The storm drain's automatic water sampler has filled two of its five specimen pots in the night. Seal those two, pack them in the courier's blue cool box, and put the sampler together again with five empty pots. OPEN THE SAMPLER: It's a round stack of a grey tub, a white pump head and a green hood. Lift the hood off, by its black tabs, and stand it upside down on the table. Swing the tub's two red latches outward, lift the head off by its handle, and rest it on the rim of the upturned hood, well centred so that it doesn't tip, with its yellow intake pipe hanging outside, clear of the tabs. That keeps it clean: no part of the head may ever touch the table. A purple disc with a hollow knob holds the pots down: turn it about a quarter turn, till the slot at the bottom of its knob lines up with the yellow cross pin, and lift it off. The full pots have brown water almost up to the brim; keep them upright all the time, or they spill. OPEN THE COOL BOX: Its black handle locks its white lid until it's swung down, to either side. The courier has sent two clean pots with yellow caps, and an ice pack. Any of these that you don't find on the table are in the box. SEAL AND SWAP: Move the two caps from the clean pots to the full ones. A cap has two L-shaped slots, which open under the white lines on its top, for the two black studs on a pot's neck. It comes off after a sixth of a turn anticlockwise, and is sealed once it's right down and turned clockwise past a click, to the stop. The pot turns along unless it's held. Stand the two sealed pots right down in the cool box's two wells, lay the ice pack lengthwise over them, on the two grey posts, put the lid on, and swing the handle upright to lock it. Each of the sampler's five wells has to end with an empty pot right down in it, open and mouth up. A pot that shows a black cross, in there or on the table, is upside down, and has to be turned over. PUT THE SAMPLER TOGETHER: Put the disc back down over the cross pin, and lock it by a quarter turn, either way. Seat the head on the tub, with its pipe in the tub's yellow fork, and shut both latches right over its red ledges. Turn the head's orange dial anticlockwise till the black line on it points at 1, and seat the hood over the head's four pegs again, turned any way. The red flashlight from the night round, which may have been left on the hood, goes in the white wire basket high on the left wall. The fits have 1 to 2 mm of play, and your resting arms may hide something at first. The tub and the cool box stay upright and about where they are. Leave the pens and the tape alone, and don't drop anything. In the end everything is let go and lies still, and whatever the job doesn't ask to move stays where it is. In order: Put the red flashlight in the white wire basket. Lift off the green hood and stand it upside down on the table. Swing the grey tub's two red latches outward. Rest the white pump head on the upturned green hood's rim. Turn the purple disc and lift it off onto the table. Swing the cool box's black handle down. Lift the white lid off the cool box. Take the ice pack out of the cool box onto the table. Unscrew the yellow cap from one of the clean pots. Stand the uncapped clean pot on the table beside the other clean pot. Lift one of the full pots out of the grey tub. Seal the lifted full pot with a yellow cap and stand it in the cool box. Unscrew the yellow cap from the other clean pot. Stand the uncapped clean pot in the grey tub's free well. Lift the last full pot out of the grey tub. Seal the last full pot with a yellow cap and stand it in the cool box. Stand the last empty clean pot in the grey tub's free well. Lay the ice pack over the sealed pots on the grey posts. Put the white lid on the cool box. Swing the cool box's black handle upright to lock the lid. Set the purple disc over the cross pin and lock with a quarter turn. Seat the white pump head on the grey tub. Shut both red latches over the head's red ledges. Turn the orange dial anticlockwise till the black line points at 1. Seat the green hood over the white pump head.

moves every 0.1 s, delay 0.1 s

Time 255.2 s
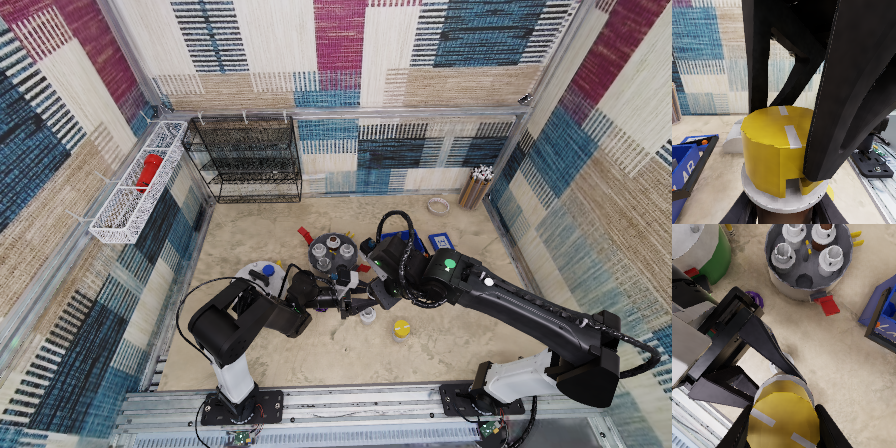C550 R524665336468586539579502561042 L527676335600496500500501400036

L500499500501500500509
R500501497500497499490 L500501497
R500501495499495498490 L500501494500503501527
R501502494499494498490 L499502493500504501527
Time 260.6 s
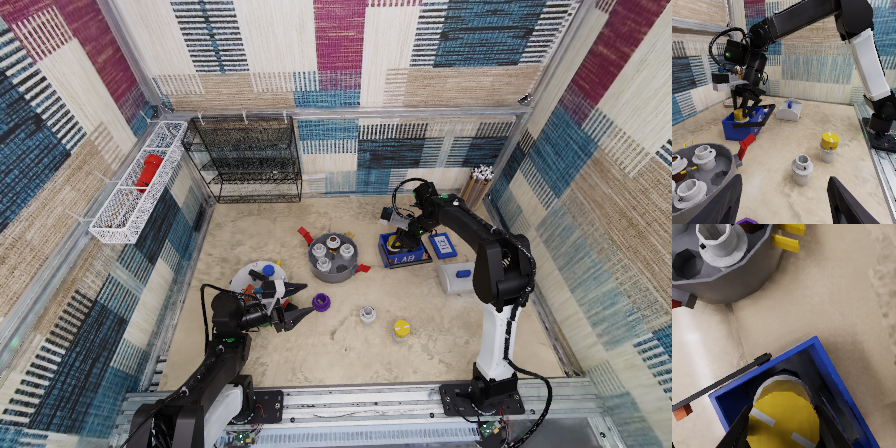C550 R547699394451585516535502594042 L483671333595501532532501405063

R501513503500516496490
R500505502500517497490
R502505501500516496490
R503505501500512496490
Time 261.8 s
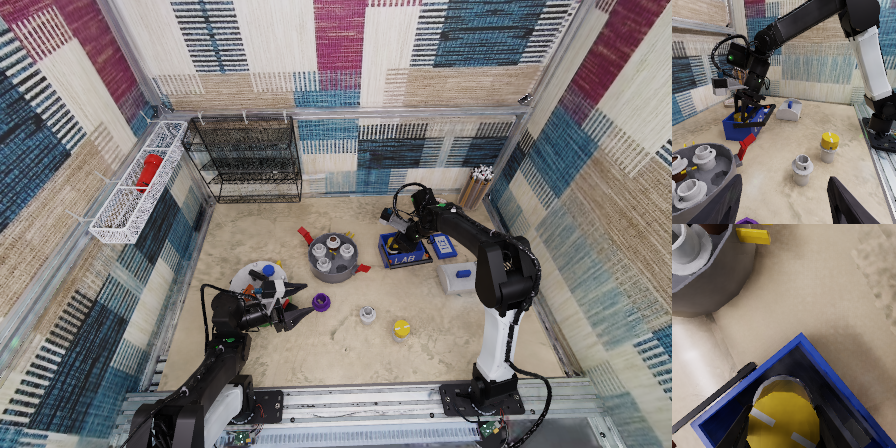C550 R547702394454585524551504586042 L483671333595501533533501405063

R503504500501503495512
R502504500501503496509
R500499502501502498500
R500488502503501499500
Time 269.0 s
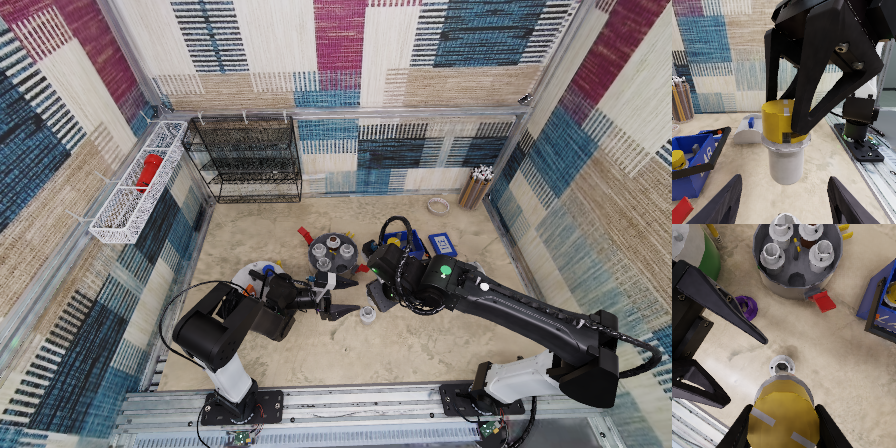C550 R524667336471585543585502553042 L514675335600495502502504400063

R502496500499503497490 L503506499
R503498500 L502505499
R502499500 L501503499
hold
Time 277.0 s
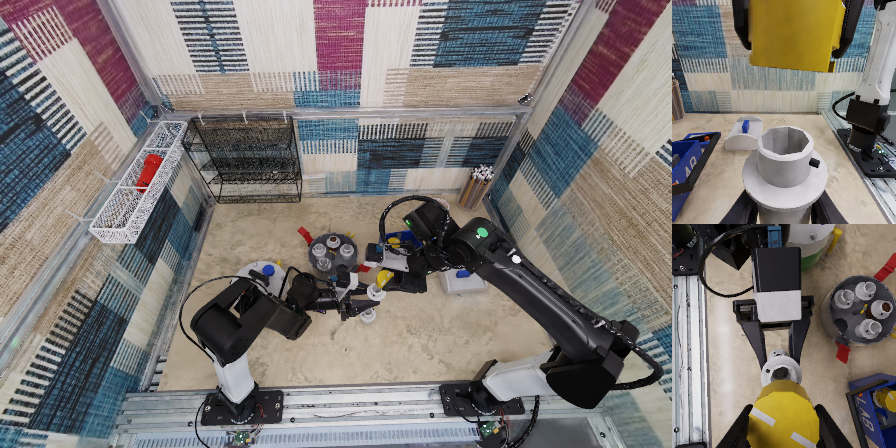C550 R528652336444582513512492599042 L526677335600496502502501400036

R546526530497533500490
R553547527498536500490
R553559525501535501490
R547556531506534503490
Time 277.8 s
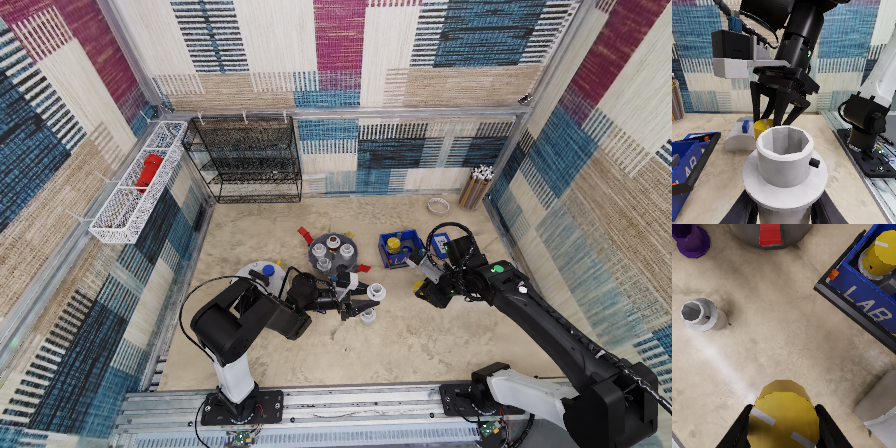C550 R559688344461585534568501573042 L526677335600496502502501400036

R519554523511516502490
R515545523510514502490
R508528523507509500490
R504519519503506499490
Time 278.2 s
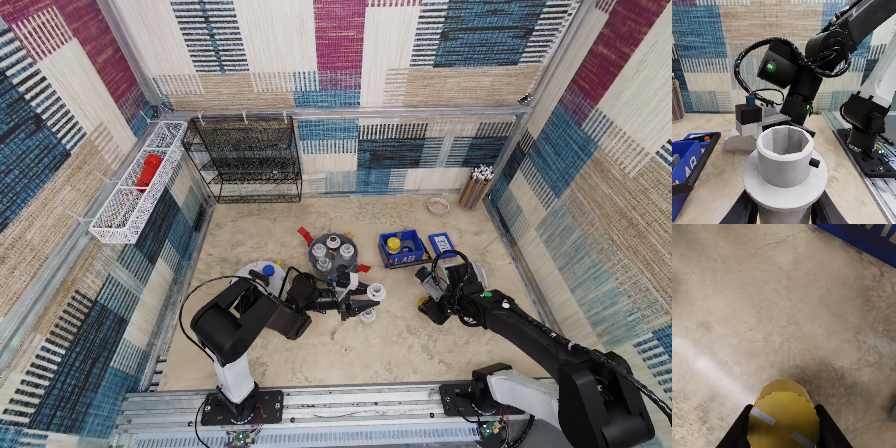C550 R565711343466586539578502563042 L526677335600496502502501400036

R502509517502504499490
R503507512501504498490
R504506509501503498490
R504505508501503498490
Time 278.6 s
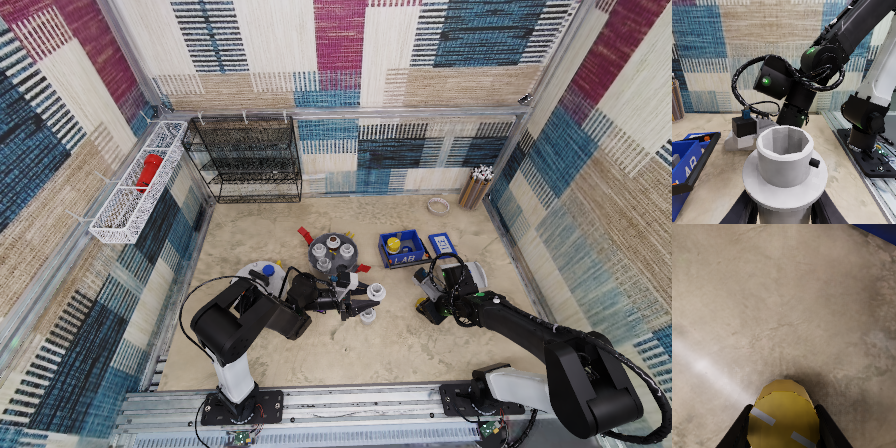C550 R565715345467586539579503561042 L526677335600496502502501400036

R504503507501503498490
R504502507501503498490
R504502506501503498490
R504502506501503498490
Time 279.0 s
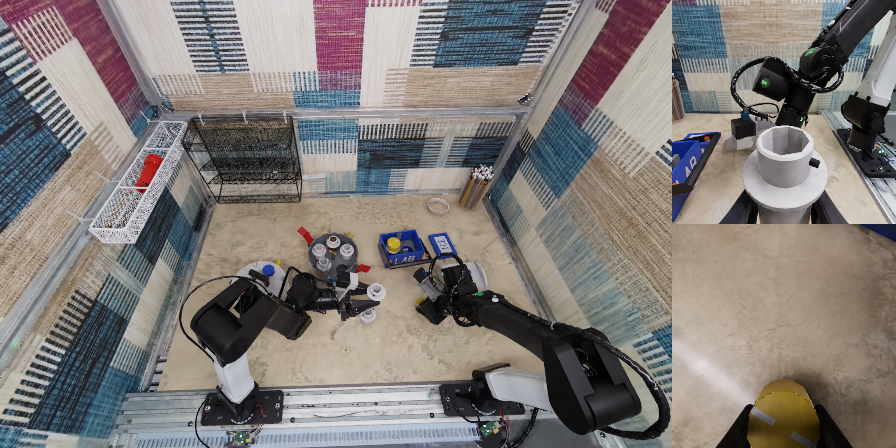C550 R565716345467586539579503561042 L526677335600496502502501400036

R504501506501502498490
R503501506
R502500505
R502500503
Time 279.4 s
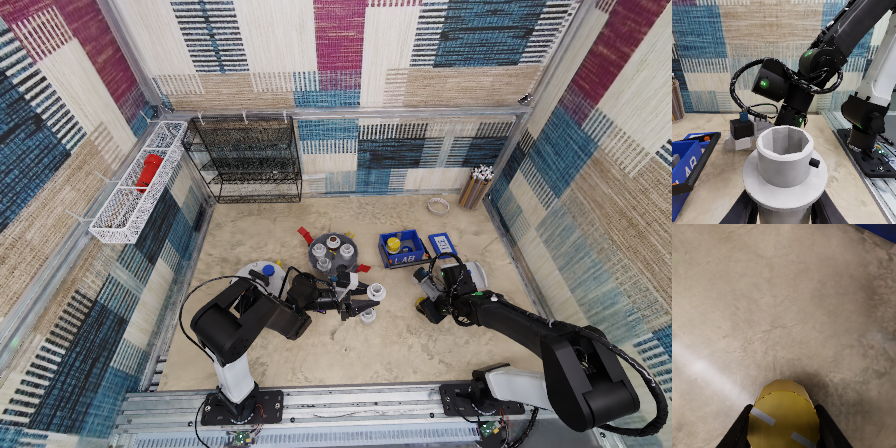C550 R566716346468586540580502560042 L526677335600496502502501400036

R502500501
hold
hold
hold
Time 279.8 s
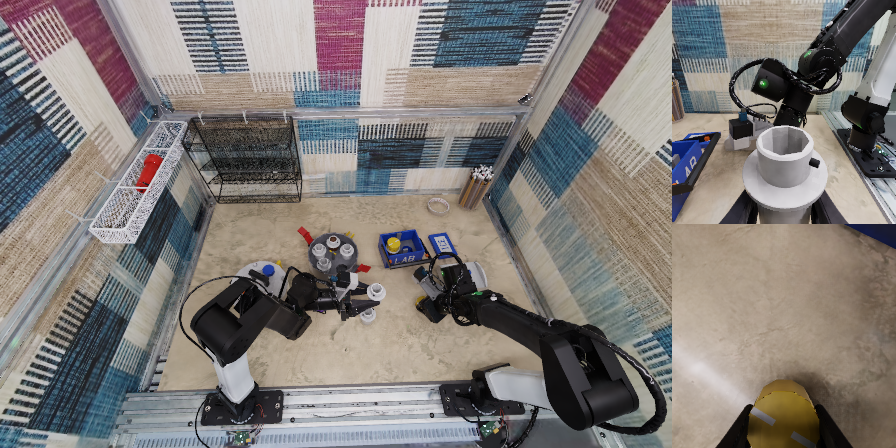C550 R566716347469586540580501560042 L526677335600496502502501400036

hold
hold
hold
R499499499500500500522
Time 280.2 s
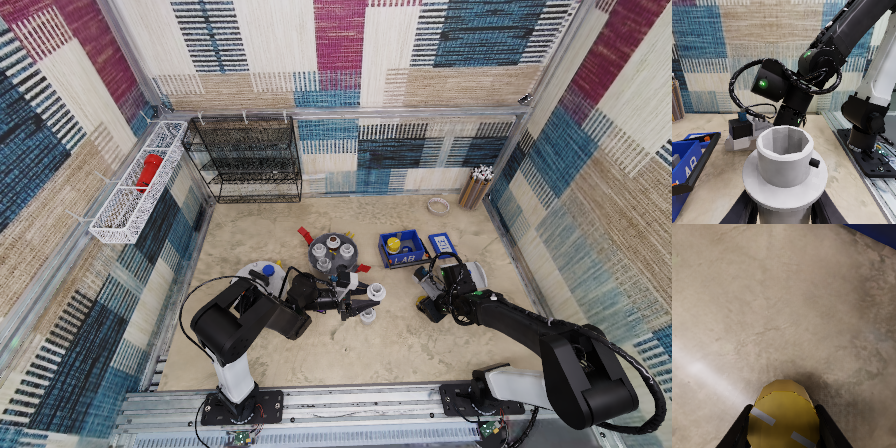C550 R566716347470586540581501559042 L526677335600496502502501400036

R499499499500500500522
R499499500500500501516
R498497501
R497487504505500502500
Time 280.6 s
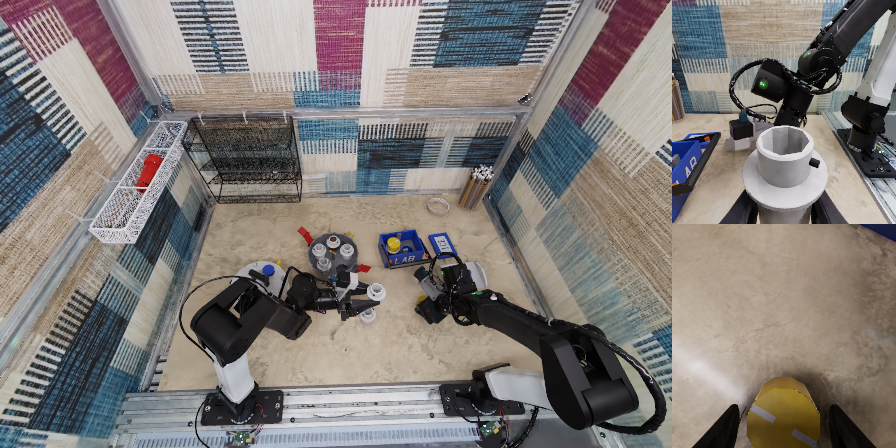C550 R567717347470587539581501559063 L526677335600496502502501400036

R497477507510500503500
R496463511516500505500
R496454514519500505500
R490445510514500505500
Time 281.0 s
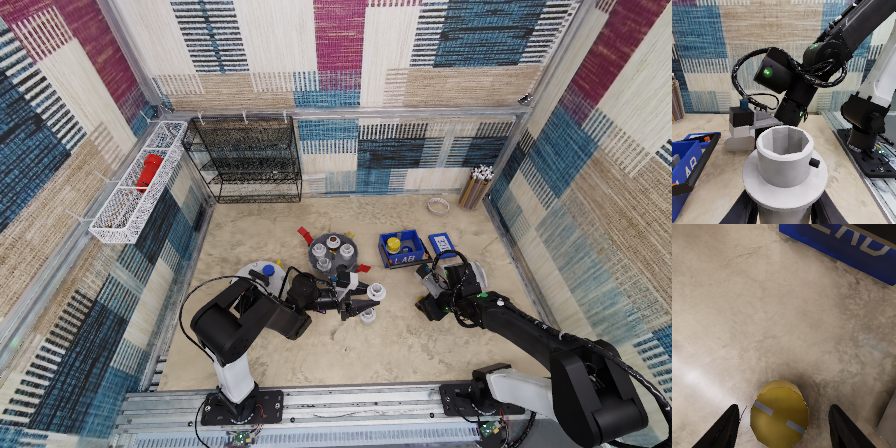C550 R566709349468582548581497559063 L526677335600496502502501400036

R485438508509501504500
R479425505502503503500
R476421500496505502500
R473425493490508501500
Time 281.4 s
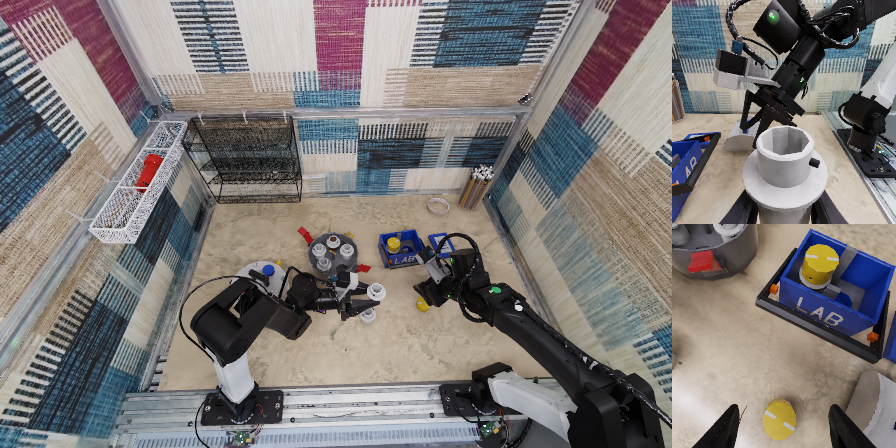C550 R560686354464573558581494558063 L526677335600496502502501400036

R472435487485510500500
R465451478482512499493
R461458472481515497493
R459470464483517497493
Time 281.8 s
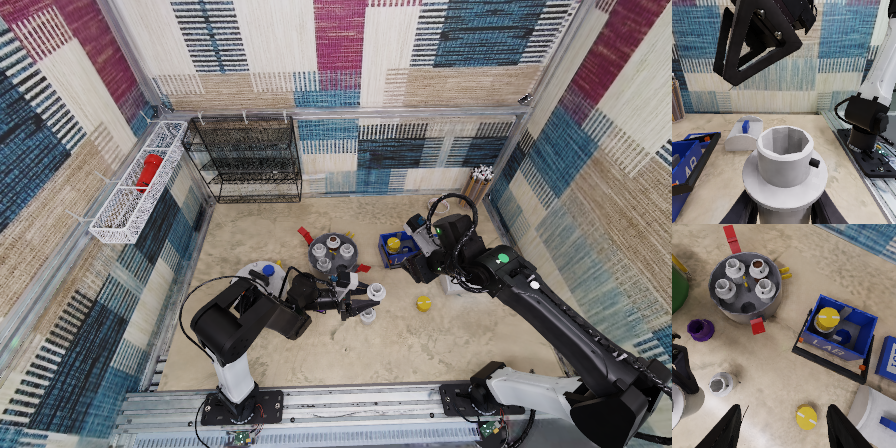C550 R545659352463575554583502555058 L526677335600496502502501400036

R463479462486520496500
R477504465490519496500
R488521473494518496500
R497528483497516496500
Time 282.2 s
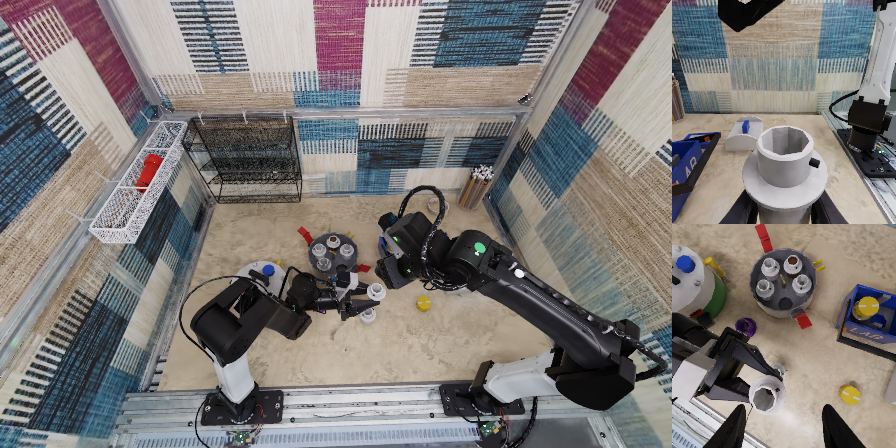C550 R529651340467582547588508547054 L526677335600496502502501400036

R497527490500513497500
R496519494501509499500
R495515498502507500500
R495509501503505500500
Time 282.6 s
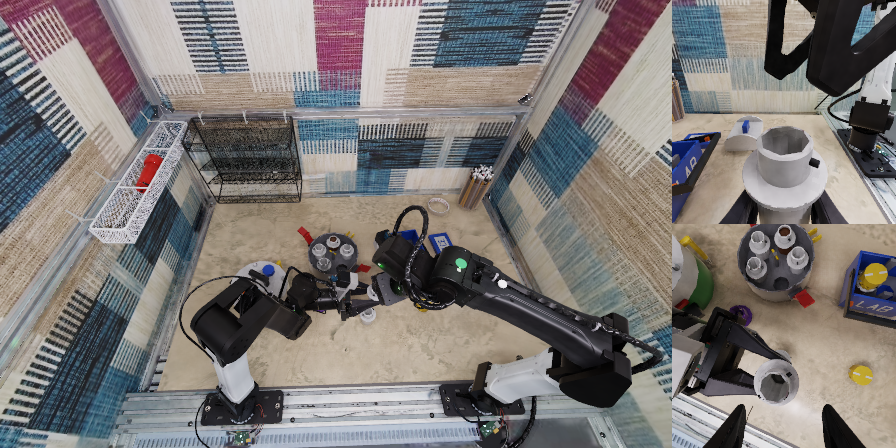C550 R528659335475585547592506538054 L526677335600496502502501400036

R495506502503504500500
R496505502503503500500
R497505503502502500500
R498505503
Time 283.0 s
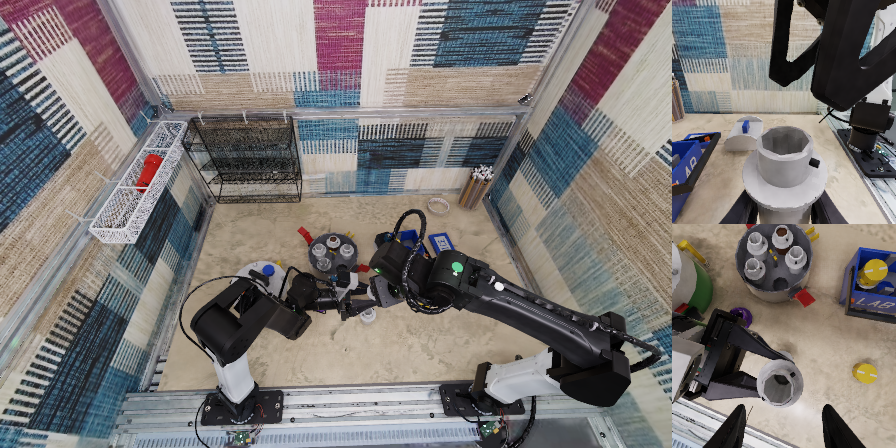C550 R527659334476584548593507535054 L526677335600496502502501400036

R498505503
R498505503
R499504502
R499502501
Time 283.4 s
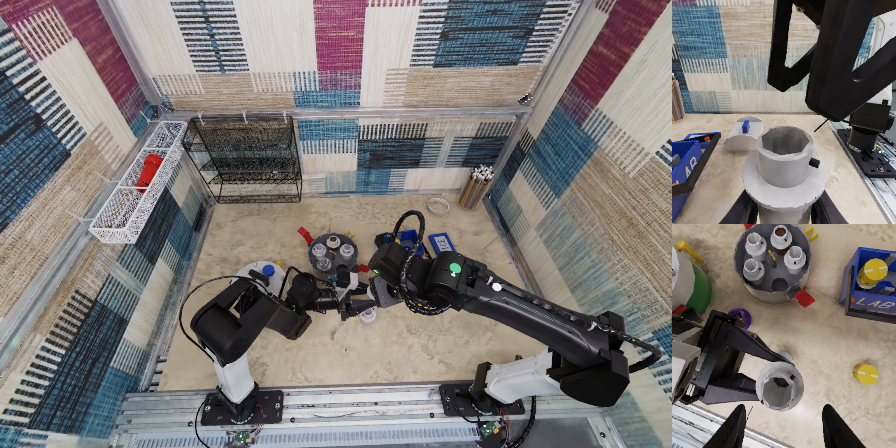C550 R527660335476584549594507534054 L526677335600496502502501400036

hold
hold
hold
hold
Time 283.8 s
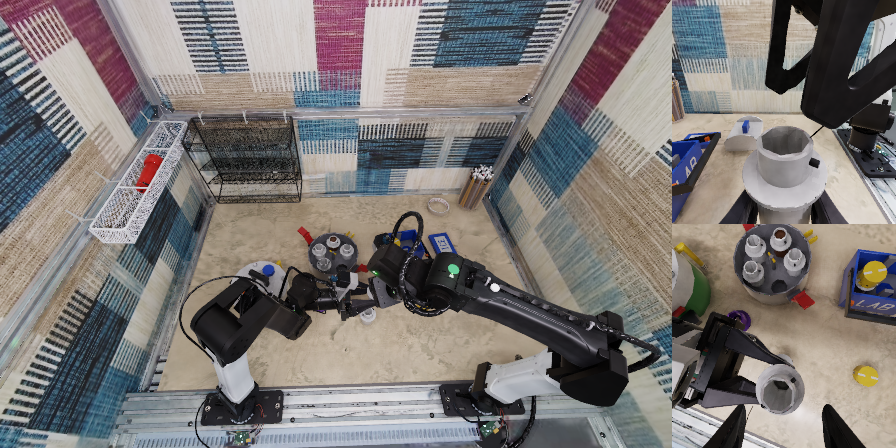C550 R526661335476583550594506534054 L526677335600496502502501400036

hold
R499502500500500499500
R499505500499500498500
R496512502498500495500
R495519503497499493500
R495518502497499494500
R496514501498499495500
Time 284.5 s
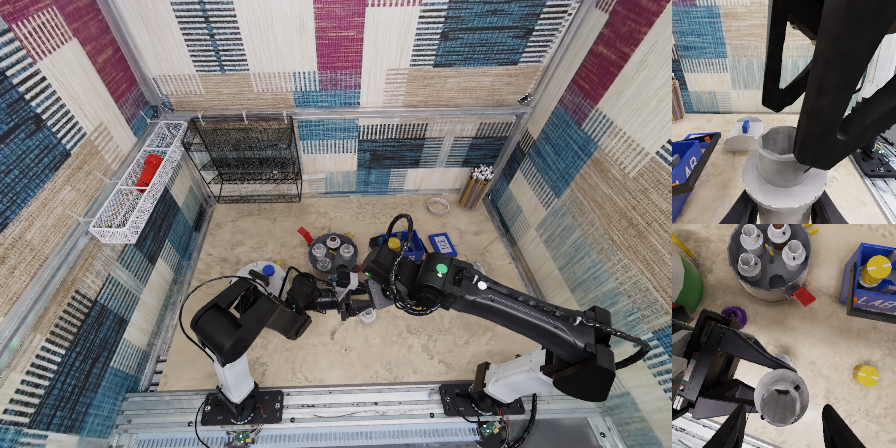C550 R525665336481586548594502534054 L526677335600496502502501400036

R498508501499499497500
R498505501
R499503501500500498491
R500502500500499499491
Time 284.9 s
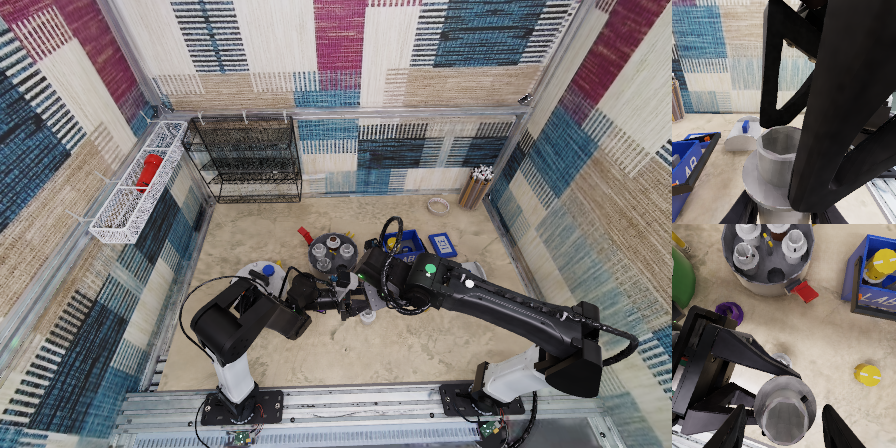C550 R524668336483587547594500534052 L526677335600496502502501400036

R501501500500499499495
hold
hold
hold
R501499500500500499486
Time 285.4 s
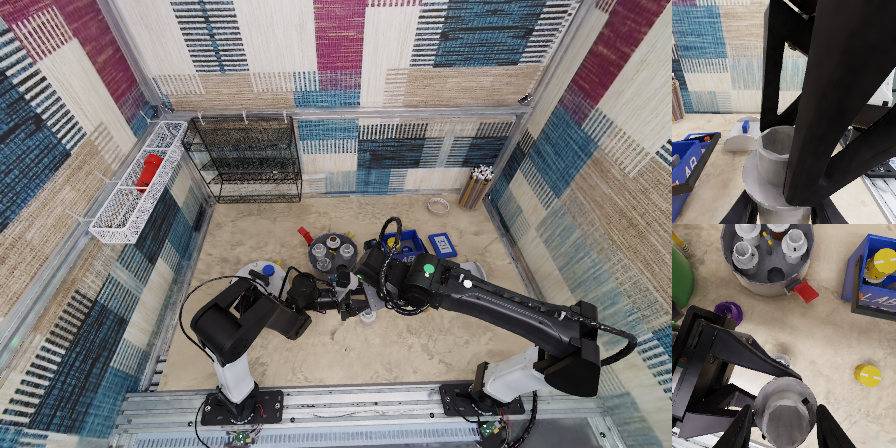C550 R524668336483587547594499535045 L526677335600496502502501400036

R501499500500500499486
R501499500500500499476
R500500500499500500483
R500500500499500500485
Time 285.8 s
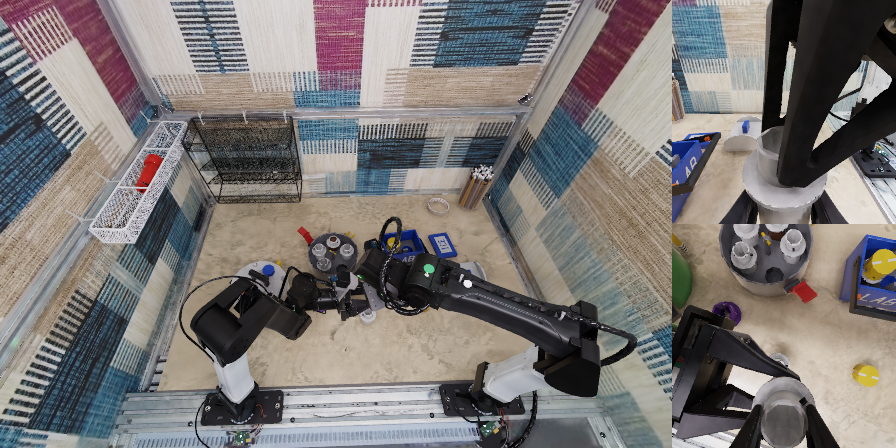C550 R524668336484587547594499534031 L526677335600496502502501400036

R500500499499500500485
R500500499499500500485
hold
L500500500500500500514
hold
L499500500500500500526
